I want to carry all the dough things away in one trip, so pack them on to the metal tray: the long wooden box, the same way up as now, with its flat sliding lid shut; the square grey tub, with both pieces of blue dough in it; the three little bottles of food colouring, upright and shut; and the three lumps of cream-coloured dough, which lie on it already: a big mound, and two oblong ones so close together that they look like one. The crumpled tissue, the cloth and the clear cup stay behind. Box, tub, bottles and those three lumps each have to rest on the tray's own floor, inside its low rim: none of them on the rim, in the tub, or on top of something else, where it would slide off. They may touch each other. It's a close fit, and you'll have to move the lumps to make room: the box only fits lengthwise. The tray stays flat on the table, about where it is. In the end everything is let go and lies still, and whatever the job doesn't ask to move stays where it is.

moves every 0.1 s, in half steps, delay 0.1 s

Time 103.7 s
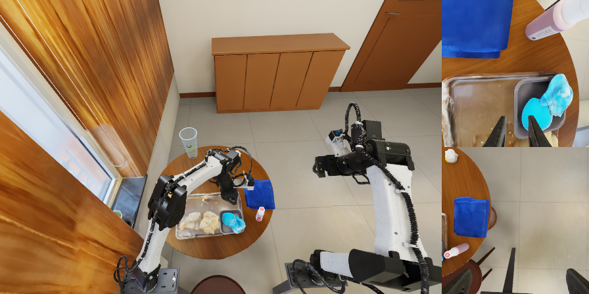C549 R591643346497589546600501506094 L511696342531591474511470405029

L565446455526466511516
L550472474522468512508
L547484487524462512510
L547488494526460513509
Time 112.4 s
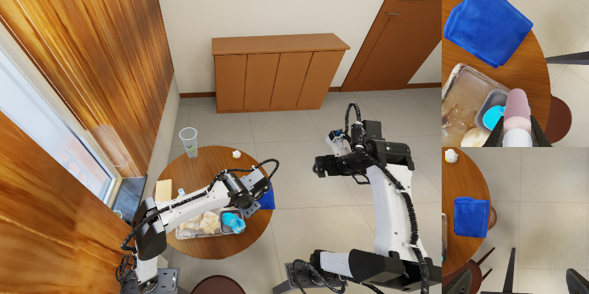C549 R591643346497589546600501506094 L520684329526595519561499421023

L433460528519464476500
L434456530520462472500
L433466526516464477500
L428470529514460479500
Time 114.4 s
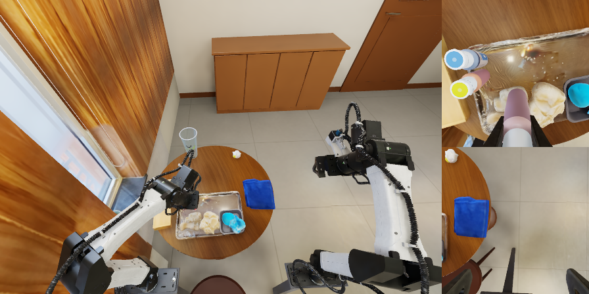C549 R591643346497589546600501506094 L463686336510595529599492493023

L432544491495476513500
L441536495497478512500
L457526499500484508500
L467528500502488507500
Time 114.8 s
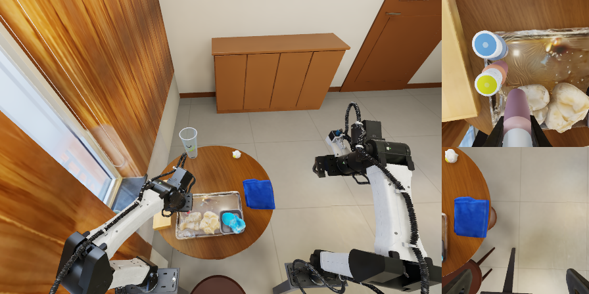C549 R591643346497589546600501506094 L456692335503597525600496502023

L475530502502492507500
L477530502504492507500
L480528507505492505500
L480528507505492505500
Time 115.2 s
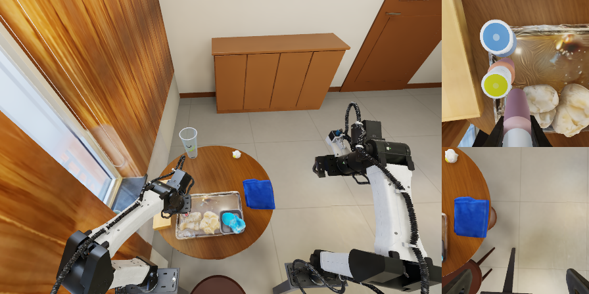C549 R591643346497589546600501506094 L454695334502597523600497504023

L480528507505492505500
L480528507505492505500
L482524506505494505500
L483518504505494505500
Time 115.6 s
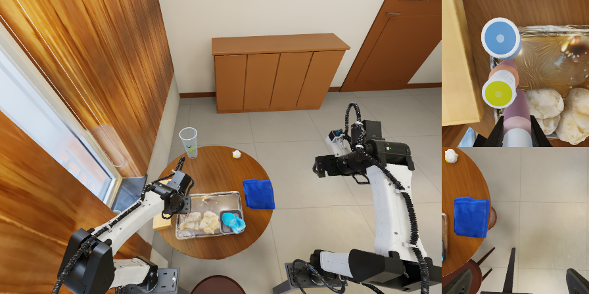C549 R591643346497589546600501506094 L454697335501597524600498505023

L485514502503494505500
L485512502503494503500
L485512502503494503500
L485512500503494503500
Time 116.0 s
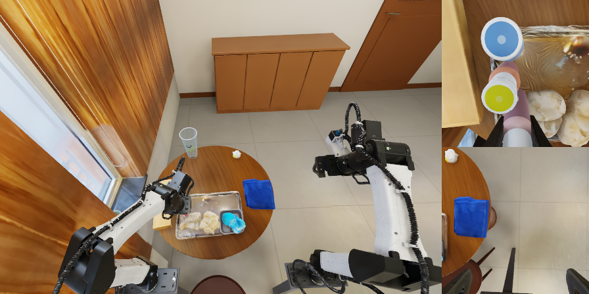C549 R591643346497589546600501506094 L453698335500597524600498506023

L487508501503496503500
L491502502
L495498503
L497496503
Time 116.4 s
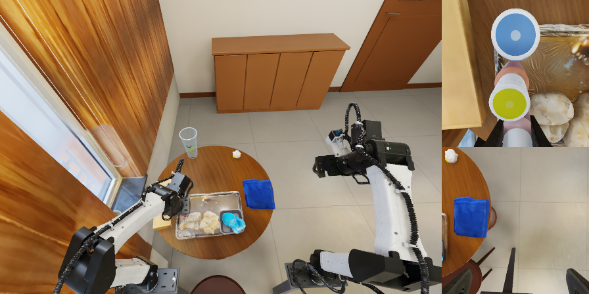C549 R591643346497589546600501506094 L452700335499597524600500507023

L499496502
L499494502
L500496500
L500496500
L500496500
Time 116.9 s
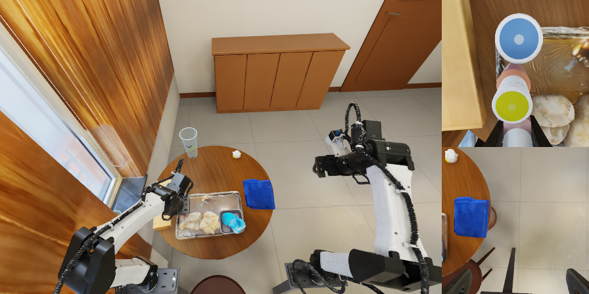C549 R591643346497589546600501506094 L452700335499597525600499508023

hold
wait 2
L499502504
L497504510
L497512510
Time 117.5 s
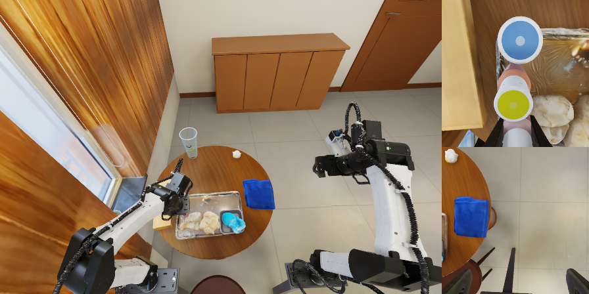C549 R591643346497589546600501506094 L451699335499597525600499509023

L502520509
L505520505
L504518501
L504514501
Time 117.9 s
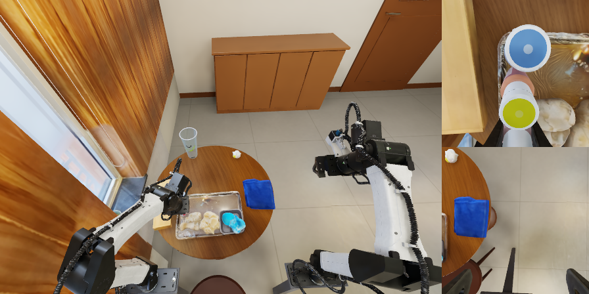C549 R591643346497589546600501506094 L451700336499596527600498509023

L504514501
L502514499496504501500
L502514499496504501500
L502514499496504501500
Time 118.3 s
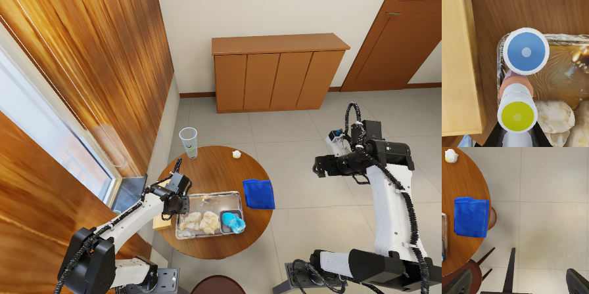C549 R591643346497589546600501506094 L451701336499596527600498509023

L502508499
L502504499498502499529
L502502499498502499529
L502500499498500499517
